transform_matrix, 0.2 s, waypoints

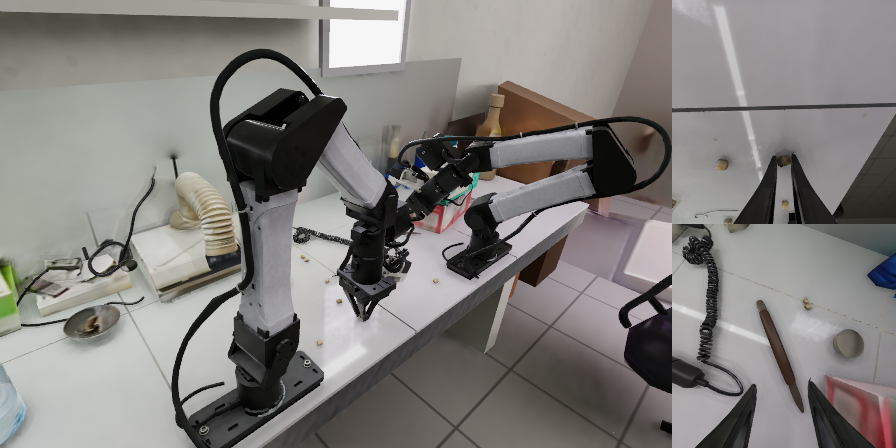R 196 -250 67, 60 18 -78, 36 -93 6, 49. L 37 59 15, -1 1 -100, -100 2 1, 13. Camera -350 476 519, 66 -58 -48, -65 -76 2
right matrix: 0.720 0.356 0.595 0.196 0.314 -0.933 0.178 -0.250 0.619 0.058 -0.784 0.067; gripper: 0.049
left matrix: -0.024 -1.000 -0.007 0.037 -1.000 0.024 0.012 0.059 -0.012 0.007 -1.000 0.015; gripper: 0.013

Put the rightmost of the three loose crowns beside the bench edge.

right matrix: 0.721 0.357 0.594 0.196 0.315 -0.932 0.178 -0.250 0.617 0.058 -0.785 0.067; gripper: 0.048
left matrix: -0.024 -1.000 -0.006 0.037 -1.000 0.024 0.012 0.059 -0.012 0.007 -1.000 0.016; gripper: 0.024
